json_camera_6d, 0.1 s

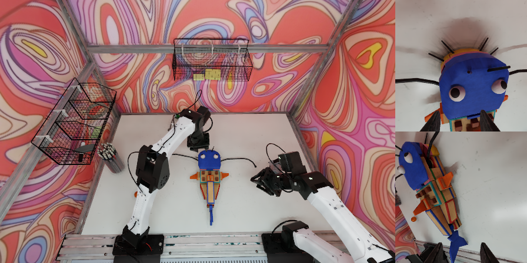R 244 214 773, -53 25 81, 68 70 22, 40. L 20 89 905, 21 60 77, 98 -13 -17, 42. Camera 891, 0 -63 -78
{"right": {"position": [0.244, 0.214, 0.773], "rotation": [0.513, -0.666, 0.542, 0.677, 0.702, 0.222], "gripper": 0.040}, "left": {"position": [0.020, 0.089, 0.905], "rotation": [0.006, -0.792, 0.611, 0.977, -0.125, -0.172], "gripper": 0.042}}

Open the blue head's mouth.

{"right": {"position": [0.244, 0.213, 0.773], "rotation": [0.512, -0.666, 0.542, 0.676, 0.702, 0.223], "gripper": 0.039}, "left": {"position": [0.020, 0.089, 0.904], "rotation": [0.006, -0.793, 0.609, 0.977, -0.125, -0.172], "gripper": 0.042}}
